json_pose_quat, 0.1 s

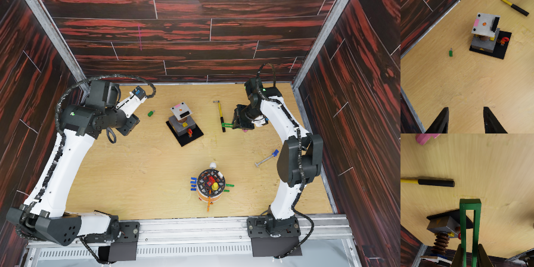R 386 -179 147, 12 38 -92, -99 -3 -14, 15. L 325 200 304, 55 -22 -81, -63 -74 -23, 41. Camera -108 -8 936, 50 -3 -86, -3 -100 1
{"right": {"position": [0.386, -0.179, 0.147], "rotation": [0.182, -0.714, 0.671, 0.086], "gripper": 0.015}, "left": {"position": [0.325, 0.200, 0.304], "rotation": [0.004, -0.880, 0.359, -0.312], "gripper": 0.041}}

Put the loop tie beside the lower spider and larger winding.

{"right": {"position": [0.396, -0.157, 0.194], "rotation": [0.288, -0.725, 0.617, 0.104], "gripper": 0.000}, "left": {"position": [0.341, 0.163, 0.329], "rotation": [0.001, -0.830, 0.424, -0.362], "gripper": 0.042}}
